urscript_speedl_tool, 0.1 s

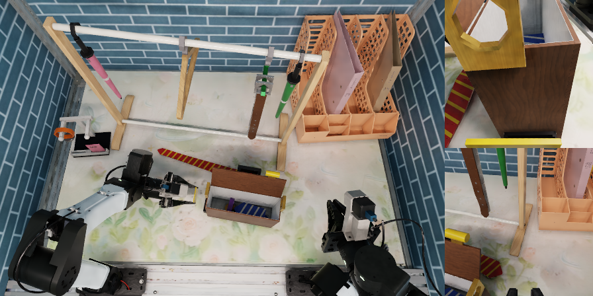R 245 612 117, -12 41 90, 99 1 12, 10. L -87 822 189, 94 32 -10, -15 12 -98, 43. Camera 922, 0 92 38, 100 0 0

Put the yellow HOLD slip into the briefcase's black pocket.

speedl(in_tool([0.000, 0.000, 0.000, 0.00, 0.00, 0.00]), a=5) # right
rq_move(230) # right
speedl(in_tool([0.012, 0.029, 0.075, -0.05, 0.00, 0.01]), a=5) # left
rq_move(143) # left
